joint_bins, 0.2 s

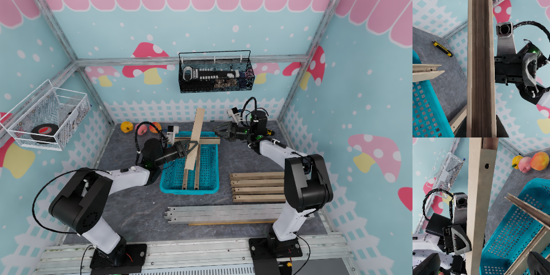R joints 7 101 67 19 -70 44, 413 -94 254, 21 97 -10, 49 -19 -85, 84. L joints -27 97 47 51 37 -59, 369 4 225, 44 -90 0, -47 -23 86, 19. Camera -90 -22 795, 65 -3 -76, -4 -100 1

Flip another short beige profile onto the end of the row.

132 133 128 158 137 160 230 123 128 124 138 116 114 0
